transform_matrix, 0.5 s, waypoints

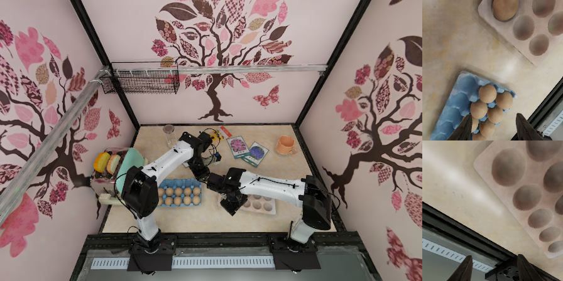R 122 -56 116, -5 -11 -99, 67 -74 5, 49. L 259 92 149, -8 -15 -99, -86 -49 14, 49. Camera -131 43 888, 64 0 -77, -1 -100 -1
right matrix: 0.738 0.673 -0.052 0.122 0.665 -0.738 -0.114 -0.056 -0.115 0.049 -0.992 0.116; gripper: 0.049
left matrix: 0.504 -0.860 -0.076 0.259 -0.859 -0.491 -0.146 0.092 0.088 0.139 -0.986 0.149; gripper: 0.049

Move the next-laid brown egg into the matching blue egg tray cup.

right matrix: 0.711 0.703 -0.002 0.066 0.703 -0.711 0.003 -0.139 0.001 -0.004 -1.000 0.124
left matrix: 0.607 -0.793 0.045 0.286 -0.792 -0.609 -0.044 -0.003 0.062 -0.009 -0.998 0.116
